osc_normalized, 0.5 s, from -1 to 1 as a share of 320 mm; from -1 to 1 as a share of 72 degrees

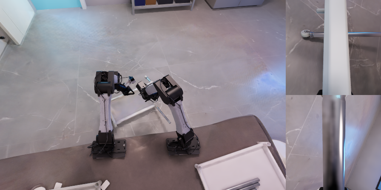R 407 -135 359, 52 -68 -52, 45 -31 84, 19. L 444 86 303, 5 -71 -70, -86 -39 33, 24. Camera -200 37 1266, 54 -3 -84, -5 -100 0

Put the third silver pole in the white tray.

[-0.072, -0.032, 0.026, -0.018, 0.017, -0.041, 0.67, 0.000, 0.000, 0.000, 0.000, -0.002, -0.002, 1.00]
